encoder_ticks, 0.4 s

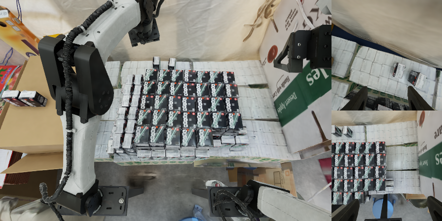R joints -13 77 98 -84 -6 -11, 275 -278 392, 46 -1 -89, -2 -100 0, 94. L joints -18 137 130 -55 -17 -31, 561 98 212, 52 13 -84, 29 -96 3, 56. Camera 44 3 642, 43 1 -90, 1 -100 -1
1899,2924,3158,1097,1983,1925,94,1844,3604,3529,1421,1856,1690,56

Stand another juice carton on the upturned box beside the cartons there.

1899,2924,3158,1097,1983,1925,94,1838,3749,3683,1398,1945,1828,57
